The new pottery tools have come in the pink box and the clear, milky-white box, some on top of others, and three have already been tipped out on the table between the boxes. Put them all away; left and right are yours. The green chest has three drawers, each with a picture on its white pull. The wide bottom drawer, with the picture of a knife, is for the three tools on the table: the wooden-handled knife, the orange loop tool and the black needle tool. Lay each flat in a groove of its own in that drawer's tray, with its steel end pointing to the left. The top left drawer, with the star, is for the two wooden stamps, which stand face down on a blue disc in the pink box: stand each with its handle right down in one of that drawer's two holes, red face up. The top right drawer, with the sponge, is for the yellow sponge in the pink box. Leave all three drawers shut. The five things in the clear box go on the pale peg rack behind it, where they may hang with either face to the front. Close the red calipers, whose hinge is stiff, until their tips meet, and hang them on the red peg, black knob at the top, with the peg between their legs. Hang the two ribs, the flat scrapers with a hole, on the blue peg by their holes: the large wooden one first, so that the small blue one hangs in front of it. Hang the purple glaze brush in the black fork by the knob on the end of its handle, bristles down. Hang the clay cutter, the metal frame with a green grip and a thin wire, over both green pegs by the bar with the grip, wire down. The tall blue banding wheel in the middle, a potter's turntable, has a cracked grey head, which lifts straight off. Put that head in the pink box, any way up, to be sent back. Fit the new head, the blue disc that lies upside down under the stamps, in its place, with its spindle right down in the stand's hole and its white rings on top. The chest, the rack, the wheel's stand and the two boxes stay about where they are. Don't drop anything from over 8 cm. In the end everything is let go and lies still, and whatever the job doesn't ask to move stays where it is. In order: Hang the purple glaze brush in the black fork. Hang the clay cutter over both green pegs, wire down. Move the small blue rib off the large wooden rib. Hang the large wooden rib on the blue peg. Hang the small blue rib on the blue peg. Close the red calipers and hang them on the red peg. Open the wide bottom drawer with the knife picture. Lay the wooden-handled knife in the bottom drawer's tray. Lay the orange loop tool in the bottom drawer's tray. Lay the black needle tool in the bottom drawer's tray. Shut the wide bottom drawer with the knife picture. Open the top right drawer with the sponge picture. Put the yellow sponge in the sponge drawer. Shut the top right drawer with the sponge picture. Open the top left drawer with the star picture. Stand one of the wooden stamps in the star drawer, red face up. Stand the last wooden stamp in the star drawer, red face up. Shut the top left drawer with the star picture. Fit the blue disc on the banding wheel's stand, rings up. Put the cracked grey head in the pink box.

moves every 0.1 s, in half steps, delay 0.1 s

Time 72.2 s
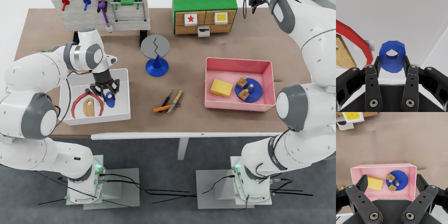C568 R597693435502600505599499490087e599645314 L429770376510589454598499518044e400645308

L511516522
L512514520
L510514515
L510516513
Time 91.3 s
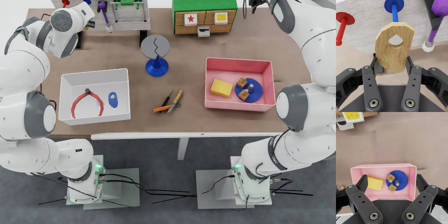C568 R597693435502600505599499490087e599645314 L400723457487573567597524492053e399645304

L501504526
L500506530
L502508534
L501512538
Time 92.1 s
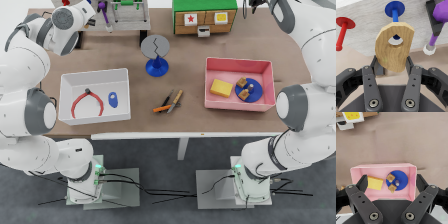C568 R597693435502600505599499490087e599645314 L400723459486572568597525493053e399645307

L500516542
L500516542
L501516540
L503518541
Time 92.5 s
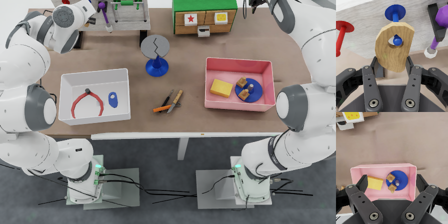C568 R597693435502600505599499490087e599645314 L400724462486572568597525493053e398646310

L503518541
L503518541
L503516537
L502514531
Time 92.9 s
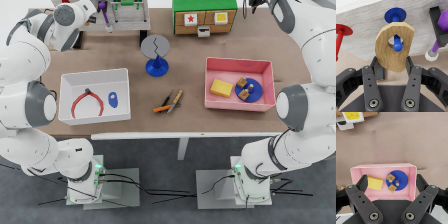C568 R597693435502600505599499490087e599645314 L400725465486573567597525493053e398646313

L503512527
L503512523
L501512522
L501512520
L501510520
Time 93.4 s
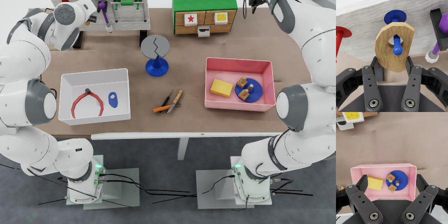C568 R597693435502600505599499490087e599645314 L400725466487573567597525493053e398646314

L502508516
L503504510
L501500504
hold
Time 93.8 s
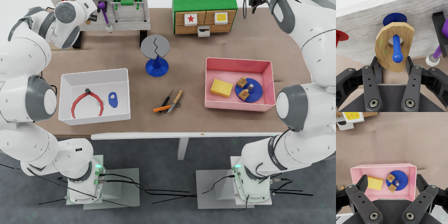C568 R597693435502600505599499490087e599645314 L400727468487573567597524493053e397647317

L501498496
L501498494
L501498494
L501498494
L501498494
L501498494
L501498494
L501498494
L501498494
L501498494
L499500494
L499500494
L499500494
L499500496
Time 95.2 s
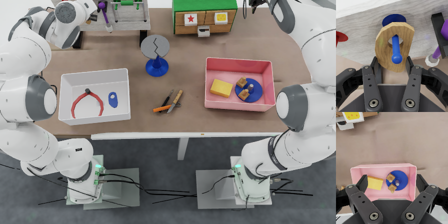C568 R597693435502600505599499490087e599645314 L400726469487573567597524492053e397647317

hold
hold
L498500500500500500514
L498500502500500500514
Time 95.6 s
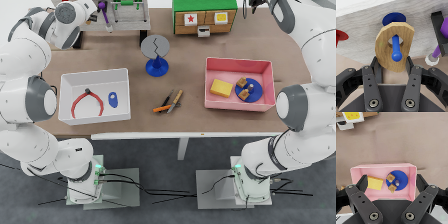C568 R597693435502600505599499490087e599645314 L400726468487573567597524492053e397647316

L500500502500500500513
L500500502500500500509
hold
hold
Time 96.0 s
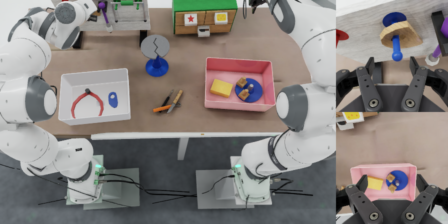C568 R597693435502600505599499490087e599645314 L400726468487573567597524493066e397647316

hold
hold
hold
hold
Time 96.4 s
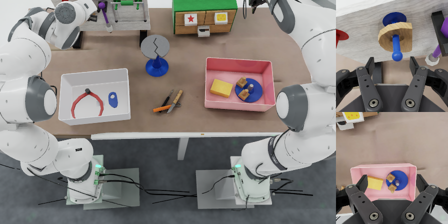C568 R597693435502600505599499490087e599645314 L400726468487573567597524493066e397647316

hold
hold
hold
hold
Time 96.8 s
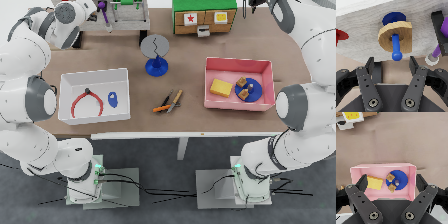C568 R597693435502600505599499490087e599645314 L400726468487573567597524493066e397647316

hold
hold
hold
hold
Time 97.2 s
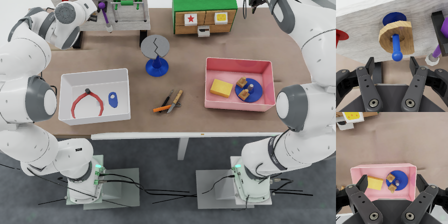C568 R597693435502600505599499490087e599645314 L400726468487573567597524493066e397647316

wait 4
L505488474
L509476449
L510474443
L517472418496500499500
L521476400490498497500
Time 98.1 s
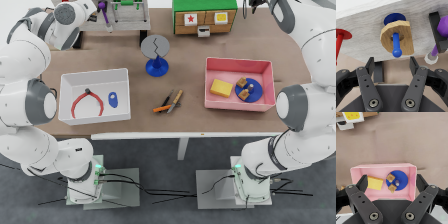C568 R597693435502600505599499490087e599645314 L401724465487572568597524493066e398646313

L520484406486498498500
L522492396478496497500
L525500390469494494500
L528508393467494492500
